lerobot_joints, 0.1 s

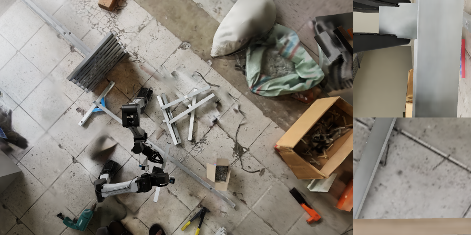R joints 33 107 102 -71 5 21, 348 -86 191, 25 7 -96, 20 -98 -2, 17. L joints -63 108 41 63 -54 86, 318 -18 176, 99 -15 -3, -3 -1 -100, 51. Camera 326 233 1392, -3 4 -100, 91 42 -1
{"right_j1.pos": 33.3, "right_j2.pos": 107.0, "right_j3.pos": 102.1, "right_j4.pos": -70.5, "right_j5.pos": 4.9, "right_j6.pos": 21.0, "right_grip.pos": 18, "left_j1.pos": -62.6, "left_j2.pos": 107.7, "left_j3.pos": 41.5, "left_j4.pos": 63.1, "left_j5.pos": -53.7, "left_j6.pos": 86.2, "left_grip.pos": 54}

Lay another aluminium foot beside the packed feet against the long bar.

{"right_j1.pos": 31.6, "right_j2.pos": 107.6, "right_j3.pos": 102.1, "right_j4.pos": -70.0, "right_j5.pos": 5.9, "right_j6.pos": 21.2, "right_grip.pos": 0, "left_j1.pos": -62.8, "left_j2.pos": 102.2, "left_j3.pos": 42.8, "left_j4.pos": 38.9, "left_j5.pos": -64.1, "left_j6.pos": 72.0, "left_grip.pos": 55}
